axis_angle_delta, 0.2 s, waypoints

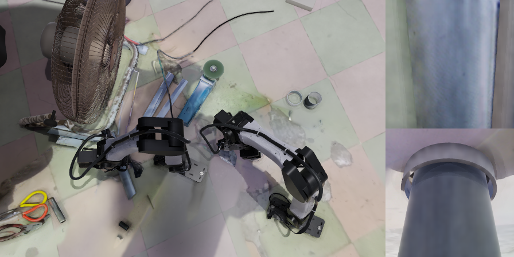R 161 1 87, 21 -39 -89, 90 44 2, 61. L -88 446 14, 11 12 -99, 73 -68 0, 37. Camera -189 85 1258, 26 12 -96, 42 -91 0

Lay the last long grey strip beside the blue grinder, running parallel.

right position: 0.0 0.0 0.0; gripper: 5.5
left position: 0.2 -0.3 -0.3; rotation: -0.83 -0.11 -0.55 0.7; gripper: 3.1
